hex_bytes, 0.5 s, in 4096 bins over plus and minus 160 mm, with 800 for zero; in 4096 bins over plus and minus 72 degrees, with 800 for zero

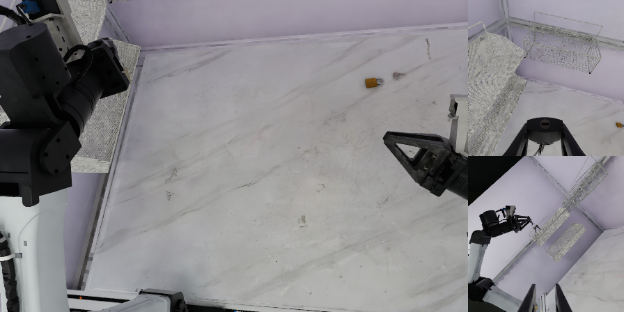R 131 554 272, -83 -28 48, 15 72 68, 19. L -288 391 386, -7 40 91, 99 -10 12, 32. Camera 848, -19 88 43, 98 21 0

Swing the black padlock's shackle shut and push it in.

7F27F480A800800800C9A8483598FF81F7E98B5FFF
